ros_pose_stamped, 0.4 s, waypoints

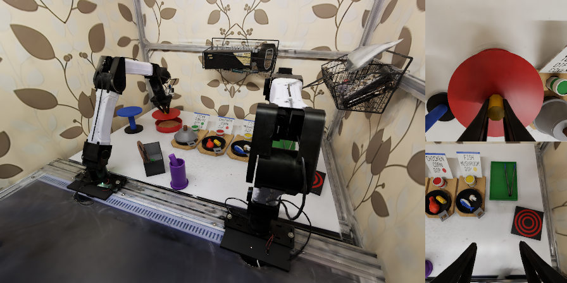R 251 -297 201, 56 0 -83, 0 -100 0, 68. L 482 300 110, 28 -1 -96, -1 -100 1, 22. Camera -390 -300 533, 80 29 -52, 34 -94 0
right_pose: {position: {x: 0.2508, y: -0.2968, z: 0.2010}, orientation: {x: 0.956, y: -0.002, z: 0.295, w: 0.001}}
right_gripper: {position: 0.0680}
left_pose: {position: {x: 0.4823, y: 0.2996, z: 0.1096}, orientation: {x: 0.990, y: -0.006, z: 0.139, w: 0.005}}
left_gripper: {position: 0.0220}

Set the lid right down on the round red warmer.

right_pose: {position: {x: 0.2511, y: -0.2970, z: 0.2003}, orientation: {x: 0.955, y: -0.001, z: 0.298, w: 0.003}}
right_gripper: {position: 0.0683}
left_pose: {position: {x: 0.5000, y: 0.3007, z: 0.0762}, orientation: {x: 0.993, y: -0.005, z: 0.122, w: 0.004}}
left_gripper: {position: 0.0115}
